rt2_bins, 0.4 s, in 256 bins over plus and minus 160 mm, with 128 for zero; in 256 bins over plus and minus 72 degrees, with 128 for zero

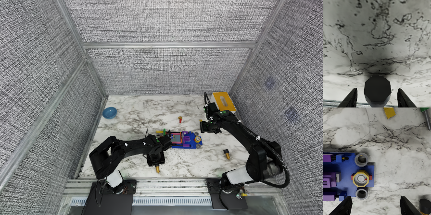R 301 -233 133, 26 0 -97, 0 -100 0, 62. L 123 89 30, -13 -4 -99, 19 -98 1, 49. Camera -138 52 897, 64 0 -77, 0 -100 -1

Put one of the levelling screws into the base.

0 128 128 128 128 128 128 85 127 128 128 128 128 128 119
